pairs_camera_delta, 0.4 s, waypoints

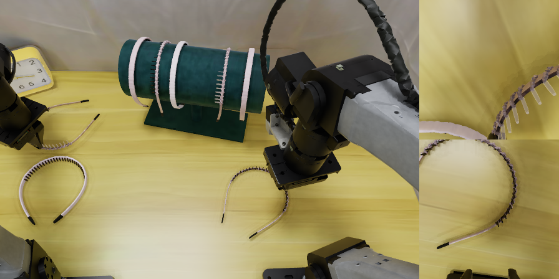R 138 76 526, -2 54 84, 97 -20 15, 26. L -371 10 648, -1 55 83, 41 -76 51, 3. Camera 592, 2 -54 -84

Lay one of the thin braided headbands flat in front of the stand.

R: rotation rx=-0.1 ry=+0.1 rz=+0.0 grip=-1 | L: position x=+7 y=+10 z=-32 rotation rx=+0.8 ry=+12.6 rz=+20.4 grip=-3
